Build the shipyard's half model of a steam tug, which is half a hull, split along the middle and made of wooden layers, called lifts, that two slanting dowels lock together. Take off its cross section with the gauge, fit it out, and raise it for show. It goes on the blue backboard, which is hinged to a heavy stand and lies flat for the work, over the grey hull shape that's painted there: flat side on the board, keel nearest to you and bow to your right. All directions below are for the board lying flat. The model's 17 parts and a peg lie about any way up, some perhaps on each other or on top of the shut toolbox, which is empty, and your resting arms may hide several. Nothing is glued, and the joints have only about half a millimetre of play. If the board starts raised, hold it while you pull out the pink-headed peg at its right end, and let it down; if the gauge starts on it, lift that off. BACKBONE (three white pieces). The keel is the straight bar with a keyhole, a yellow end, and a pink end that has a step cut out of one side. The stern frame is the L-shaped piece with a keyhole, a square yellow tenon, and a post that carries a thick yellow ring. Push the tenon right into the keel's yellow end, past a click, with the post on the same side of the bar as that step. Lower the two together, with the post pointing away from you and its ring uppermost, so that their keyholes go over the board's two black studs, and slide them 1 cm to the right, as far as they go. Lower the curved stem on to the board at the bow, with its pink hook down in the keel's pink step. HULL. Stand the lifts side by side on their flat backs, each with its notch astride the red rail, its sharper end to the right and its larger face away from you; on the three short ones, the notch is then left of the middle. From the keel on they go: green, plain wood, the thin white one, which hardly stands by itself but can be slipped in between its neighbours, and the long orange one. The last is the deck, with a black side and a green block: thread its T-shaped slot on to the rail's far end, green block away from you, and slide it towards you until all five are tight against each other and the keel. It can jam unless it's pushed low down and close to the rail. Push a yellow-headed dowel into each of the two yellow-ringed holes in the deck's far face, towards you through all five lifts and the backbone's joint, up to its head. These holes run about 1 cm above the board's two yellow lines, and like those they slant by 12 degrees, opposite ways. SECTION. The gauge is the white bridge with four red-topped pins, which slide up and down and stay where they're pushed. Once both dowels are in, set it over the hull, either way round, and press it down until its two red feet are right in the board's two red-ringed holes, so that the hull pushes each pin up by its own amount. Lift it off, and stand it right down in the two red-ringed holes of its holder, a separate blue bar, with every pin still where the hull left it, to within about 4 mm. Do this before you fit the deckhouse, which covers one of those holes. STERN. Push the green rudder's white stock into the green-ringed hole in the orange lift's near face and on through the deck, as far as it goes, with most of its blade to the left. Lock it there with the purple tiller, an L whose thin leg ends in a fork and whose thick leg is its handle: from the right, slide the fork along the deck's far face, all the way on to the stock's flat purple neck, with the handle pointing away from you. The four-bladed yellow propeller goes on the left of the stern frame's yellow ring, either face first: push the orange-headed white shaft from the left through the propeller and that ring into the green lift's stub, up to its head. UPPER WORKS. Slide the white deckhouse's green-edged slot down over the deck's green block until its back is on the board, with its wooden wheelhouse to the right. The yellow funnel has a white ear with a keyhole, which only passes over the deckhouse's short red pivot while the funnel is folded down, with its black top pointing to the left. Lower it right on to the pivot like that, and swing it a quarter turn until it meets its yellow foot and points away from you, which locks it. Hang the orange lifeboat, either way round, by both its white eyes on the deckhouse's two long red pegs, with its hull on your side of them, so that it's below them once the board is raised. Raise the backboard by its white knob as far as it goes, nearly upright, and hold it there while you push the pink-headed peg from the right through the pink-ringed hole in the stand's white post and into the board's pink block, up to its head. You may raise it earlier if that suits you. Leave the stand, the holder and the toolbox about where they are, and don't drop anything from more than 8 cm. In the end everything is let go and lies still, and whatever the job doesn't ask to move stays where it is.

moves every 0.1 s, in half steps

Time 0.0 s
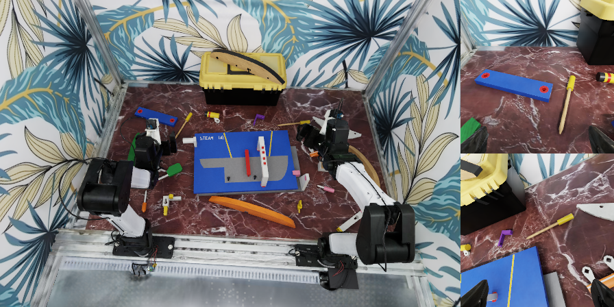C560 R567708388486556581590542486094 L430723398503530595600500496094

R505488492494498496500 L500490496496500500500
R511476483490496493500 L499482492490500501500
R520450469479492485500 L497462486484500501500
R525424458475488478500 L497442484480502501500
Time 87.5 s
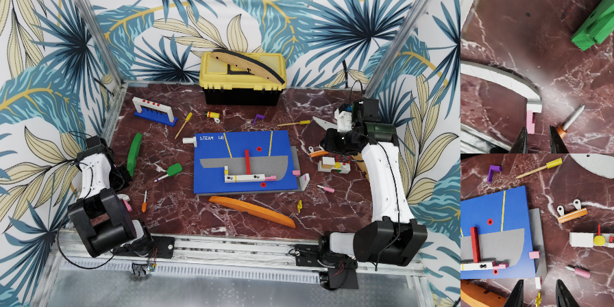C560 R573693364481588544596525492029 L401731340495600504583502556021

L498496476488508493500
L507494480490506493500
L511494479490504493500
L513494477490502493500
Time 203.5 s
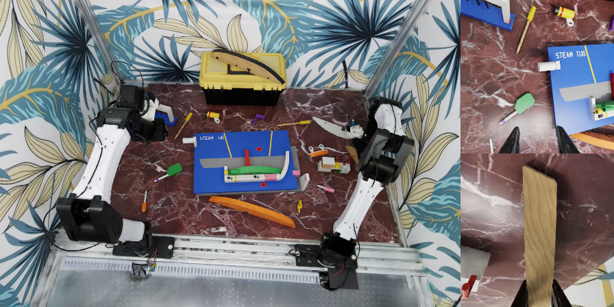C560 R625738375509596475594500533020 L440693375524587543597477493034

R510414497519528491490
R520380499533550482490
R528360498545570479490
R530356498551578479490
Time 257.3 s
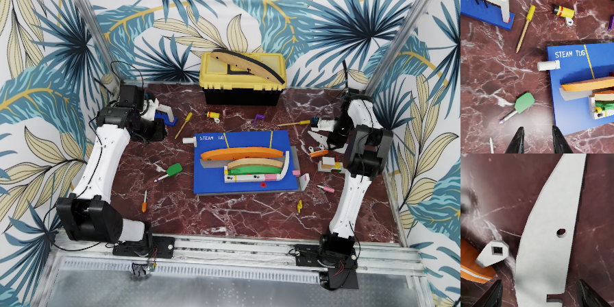C560 R602744397500600500541500591068 L440693374524587542597477492026

R502512498
hold
hold
hold
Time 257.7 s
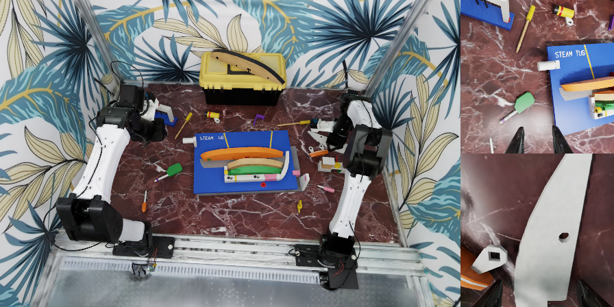C560 R602746397500600499541501591068 L440693374524587542597477492026

R500500500
R500504500
R500506500
R500508500
R500510500
R500510500
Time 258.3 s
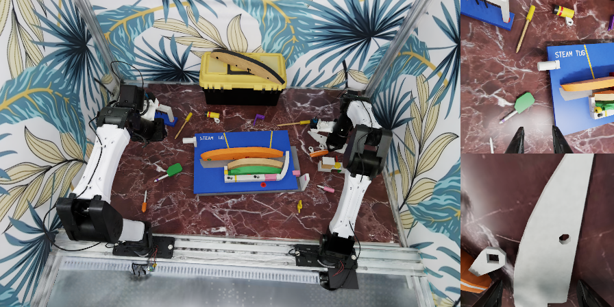C560 R602746397500600499541501591068 L440693374524587542597477492026

R500510500
R500508500
R500500500
hold
hold
hold
hold
R500502500
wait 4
R500502500500500500460
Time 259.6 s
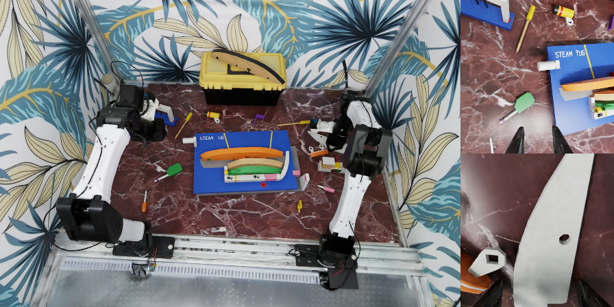C560 R602746398500600499541501591058 L440693374524587542597477492026

R500502500500500500460
R500502498500500500460
R500502498500500500460
R500502498500500500460
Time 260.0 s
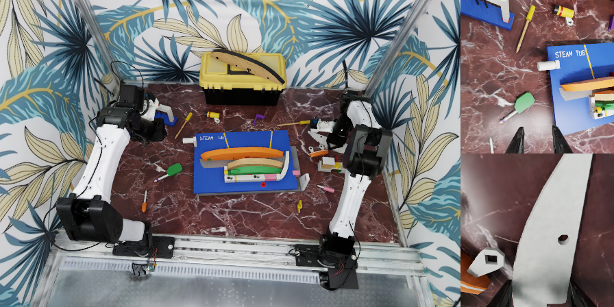C560 R602746398500600499541501591050 L440693374524587542597477492026

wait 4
R500476498 L528504494500502498506
R500450498 L555506488502504494506
R482416503504510506490 L599510480503506490500
R465384512513518509490 L625514474503504488500
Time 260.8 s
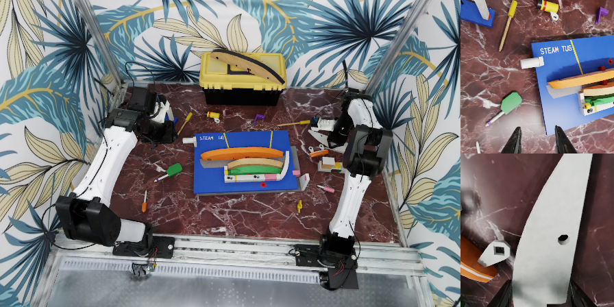C560 R601743398498600499542502591050 L452694372530587540595474485031

R427382519522538523490 L637512473505500486500
R389384523530554534490 L637510479507496484500
R361382523533564546490 L633510483507492484500
R351384524534570554490 L635510487507492482500
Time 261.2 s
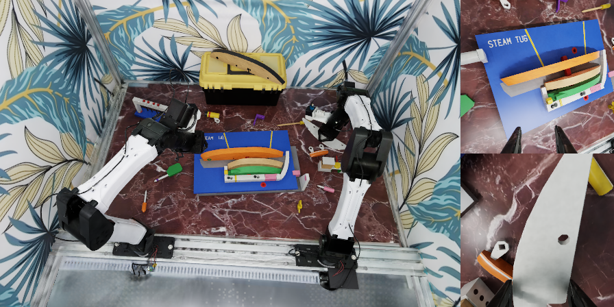C560 R586732398485598508561503579050 L477695364541583538591466476031

R353388522528572562490 L640514491507492484500
R357392513523572571490 L642522491505492484500
R358396503515568577490 L630520494505492486500
R359400493509562580490 L618510498507492484500
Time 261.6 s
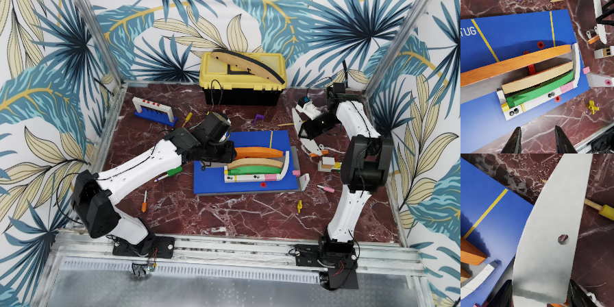C560 R564724395461590520580522556050 L499700359547581536588461472031

R363404485503556584490 L597498508509490485500
R366410477500552586490 L585488511511490485500
R375414458492544589490 L561486514509490487500
R382414447488536589490 L543488513507492490500
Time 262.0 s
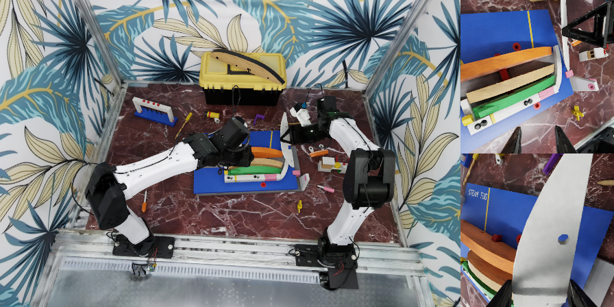C560 R545720385436573524577557530050 L512700357551577537586457472031

R396414443485526583490 L523492515506492494500
R408414442485518577490 L513492513506492496500
R418426467494510559490 L509494513506492498500
R423438489501506544490 L507496512504494498500
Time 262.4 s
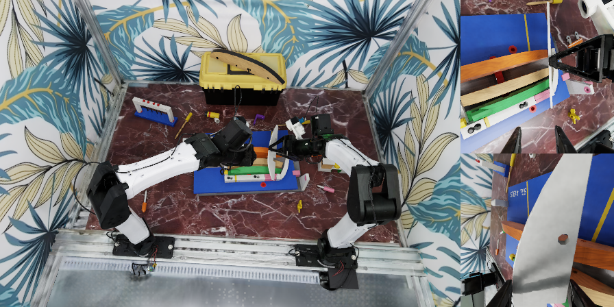C560 R533718373419554522558581511050 L513700358552576538585456472031

R439446514510504529490 L507496512504494498500
R453450523513502519490 L505496512504494500500
R474450526517502513490 L505498510504496500500
R483456521517502509490 L502498506
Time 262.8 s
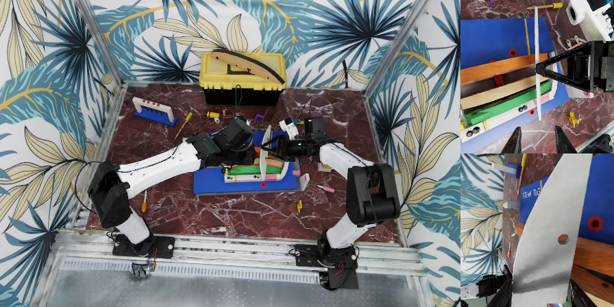C560 R527716374416549523552585509050 L514699359552575540586456473031

R489460519516500507490
R489462515514500507490
R491464513514498505490
R491464513514498505490
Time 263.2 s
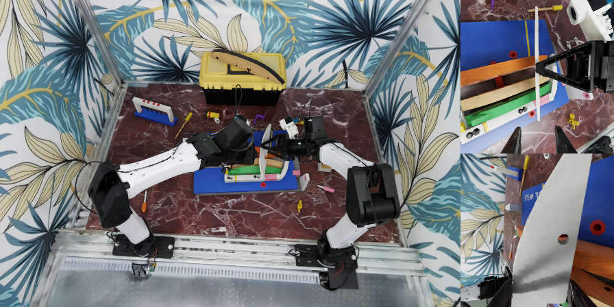C560 R526716374415548524551586509050 L514699359552575541586456473031

R491468511514498505490
R493470510512500505490
R497474508510500503490
R500478504508500501490
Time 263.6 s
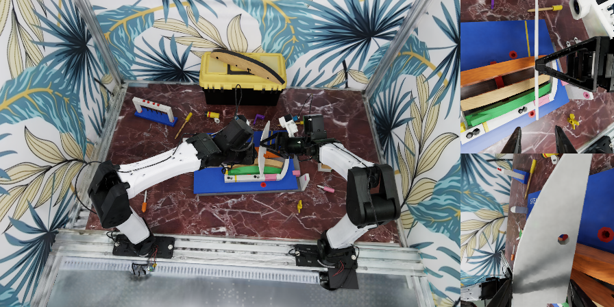C560 R525713375414545526549586513050 L514699359552575541586456473031

R500486502
R500494502
hold
hold
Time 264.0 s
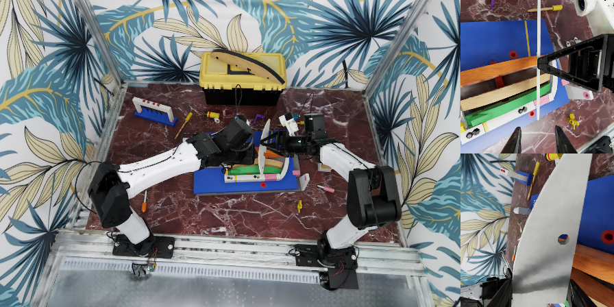C560 R525712376414544526549586515050 L514699359552575541586456473031

hold
L510516507
L519530515502500500500
L519530515
L519528517
L515526515
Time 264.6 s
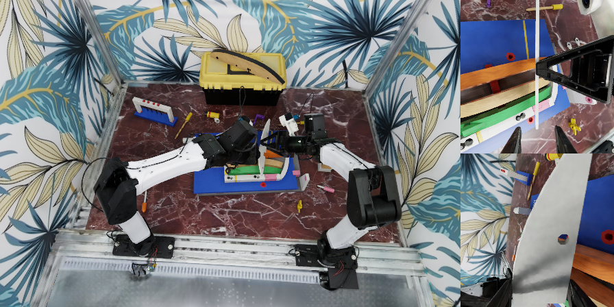C560 R525712376414544526549586515050 L517703361552575541585456473031

L513524513
L511526511
L507522512
L507522512
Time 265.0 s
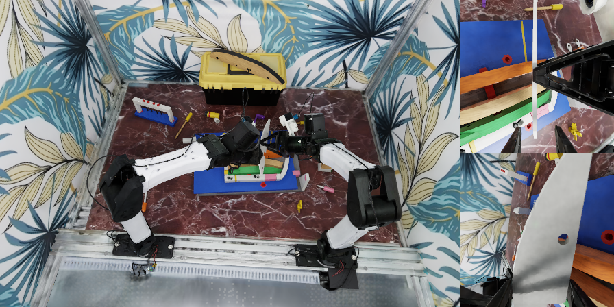C560 R525712376414544526549586515050 L520706363552575541585455473031

L507522512
L505524512
L505522512
L505518510
